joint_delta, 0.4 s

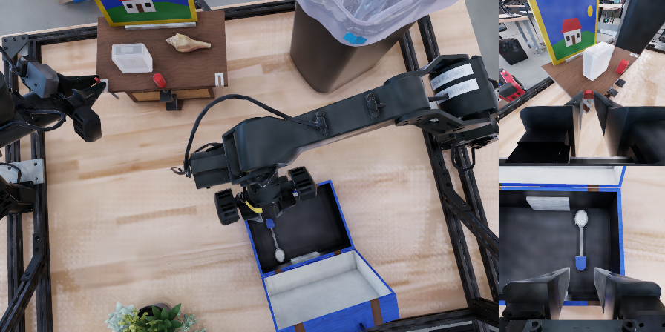R joints 3 129 100 -64 -30 84, -112 -43 64, -50 -6 -87, -15 99 1, 28. L joints 39 45 14 1 -1 -1, 178 241 134, 55 -67 -50, -76 -65 1, 15. Camera -121 -3 697, 17 -3 -98, -15 -99 0

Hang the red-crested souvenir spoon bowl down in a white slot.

R515511458566494525501 L498508490518495503513
